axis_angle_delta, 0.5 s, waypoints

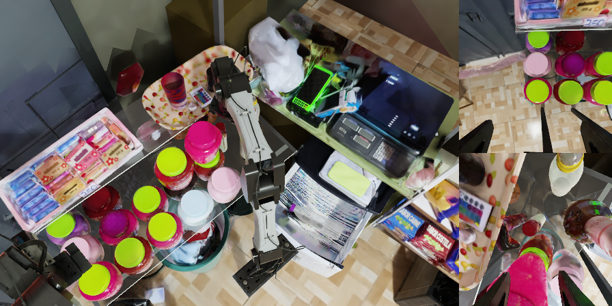R 401 -364 307, 26 -13 -96, -88 -44 -18, 52. L 276 236 407, 49 1 -87, 1 -100 -1, 92. Camera -69 16 1231, 35 -29 -89, -64 -77 0

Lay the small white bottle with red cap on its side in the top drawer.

right position: 2.9 -0.9 -2.1; rotation: 0.53 0.14 -0.84 5.5; gripper: 5.1
left position: 0.0 0.0 0.0; rotation: 0.09 -0.99 0.05 0.1
